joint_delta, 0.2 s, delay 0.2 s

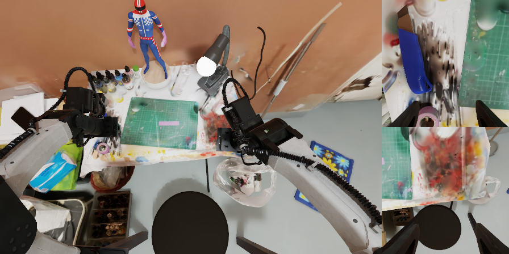R joints 31 106 88 -54 5 31, 369 -106 132, 32 8 -94, -1 -100 -9, 70. L joints 4 109 76 -38 2 0, 422 331 65, 33 -2 -94, 6 -100 4, 70. Camera 156 14 712, 41 2 -91, 5 -100 0

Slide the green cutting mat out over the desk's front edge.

R538617589527512554505 L475573625394524499501
